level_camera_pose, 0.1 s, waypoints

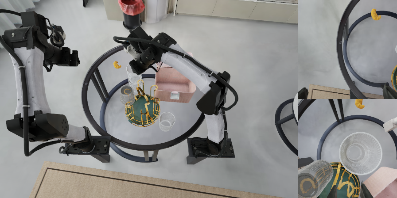R -52 594 491, -35 87 33, 71 2 70, 28. L -343 520 469, -2 88 48, 100 2 0, 92. Camera 833, 1 87 49, 100 -1 0
R487648373465587533571502570028 L414630367498588548600502500092

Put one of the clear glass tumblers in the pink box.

R477654375461585536568500573027
